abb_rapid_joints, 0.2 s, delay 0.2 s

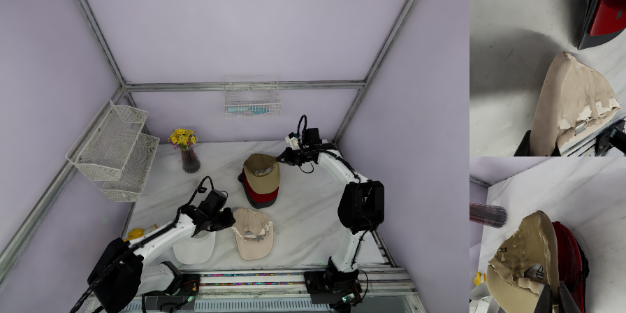R joints 6 112 95 -39 -36 16, 475 -152 168, 38 63 -67, 17 -76 -62, 7. L joints -38 74 41 -26 15 -51, 214 76 85, 22 -52 -82, 8 -83 55, 12. Camera -92 58 883, 64 0 -77, -1 -100 -1
T_ROB_R: MoveAbsJ [6.0,111.8,94.6,-38.9,-36.4,16.0], vmax, fine, tool0;
T_ROB_R: g_MoveTo 6.8;
T_ROB_L: MoveAbsJ [-37.7,74.4,41.5,-25.8,14.9,-51.1], vmax, fine, tool0;
T_ROB_L: g_MoveTo 12.2;

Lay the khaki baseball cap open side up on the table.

T_ROB_R: MoveAbsJ [5.1,111.0,101.2,-47.0,-38.3,15.2], vmax, fine, tool0;
T_ROB_R: g_MoveTo 0.0;
T_ROB_L: MoveAbsJ [-38.4,75.5,41.0,-23.8,16.0,-52.1], vmax, fine, tool0;
T_ROB_L: g_MoveTo 0.0;
